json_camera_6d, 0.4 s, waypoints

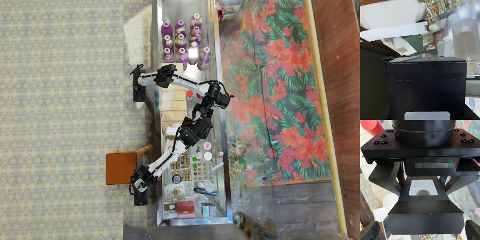R 88 26 1239, 17 -23 96, 91 40 -7, 93. L 102 10 1309, -31 79 53, 92 40 -5, 59. Camera 1454, 0 -16 -99
{"right": {"position": [0.088, 0.026, 1.239], "rotation": [0.371, -0.885, -0.280, 0.912, 0.404, -0.066], "gripper": 0.093}, "left": {"position": [0.102, 0.010, 1.309], "rotation": [0.252, -0.465, 0.849, 0.916, 0.399, -0.054], "gripper": 0.059}}

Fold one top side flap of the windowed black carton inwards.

{"right": {"position": [0.088, 0.026, 1.239], "rotation": [0.370, -0.885, -0.283, 0.913, 0.403, -0.066], "gripper": 0.033}, "left": {"position": [0.102, 0.010, 1.309], "rotation": [0.253, -0.466, 0.848, 0.916, 0.399, -0.054], "gripper": 0.057}}
